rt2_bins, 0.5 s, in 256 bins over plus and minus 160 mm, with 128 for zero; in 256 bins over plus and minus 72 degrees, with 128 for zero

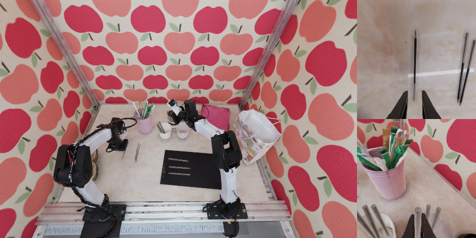R 513 -10 167, 52 74 -41, 83 -55 7, 7. L 327 278 43, 10 -1 -99, -10 -99 0, 18. Camera -114 -48 890, 63 -2 -78, -1 -100 1

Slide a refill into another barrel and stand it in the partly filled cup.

0 127 128 116 128 128 128 255 128 128 128 128 128 128 203
